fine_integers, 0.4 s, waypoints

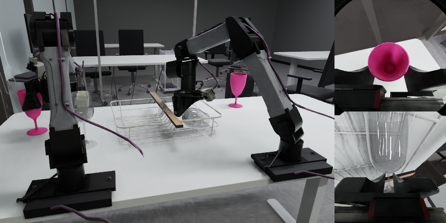R 274 -38 87, -34 10 -94, -93 -18 32, 23. L 416 508 116, 25 93 -28, 97 -26 0, 76. Camera -539 190 401, 92 -21 -34, -22 -98 0
27385,-3786,8659,22606,-19080,-4970,2346,41577,50775,11640,-16296,-12496,-12218,7636

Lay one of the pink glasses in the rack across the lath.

28862,-3853,12460,23004,-19102,-4700,2346,42093,50774,14349,-16068,-12724,-12656,7242
